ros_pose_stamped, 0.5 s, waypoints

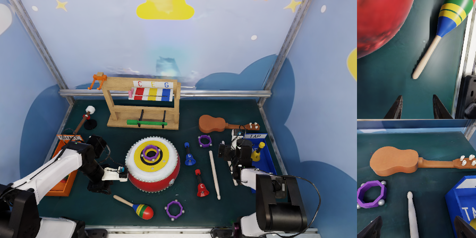R 378 -320 82, 84 -3 -53, -3 -100 1, 95. L 175 211 85, -15 -27 -95, -98 -4 17, 40. Camera -130 -60 893, 64 -1 -77, 0 -100 1
right_pose: {position: {x: 0.3777, y: -0.3204, z: 0.0815}, orientation: {x: 0.876, y: -0.014, z: 0.483, w: 0.011}}
right_gripper: {position: 0.0950}
left_pose: {position: {x: 0.1750, y: 0.2109, z: 0.0848}, orientation: {x: 0.722, y: -0.674, z: 0.038, w: 0.153}}
left_gripper: {position: 0.0404}

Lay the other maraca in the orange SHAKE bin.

right_pose: {position: {x: 0.3777, y: -0.3203, z: 0.0816}, orientation: {x: 0.876, y: -0.014, z: 0.483, w: 0.011}}
left_pose: {position: {x: 0.1531, y: 0.1690, z: 0.0833}, orientation: {x: 0.595, y: -0.781, z: 0.091, w: 0.164}}
left_gripper: {position: 0.0409}
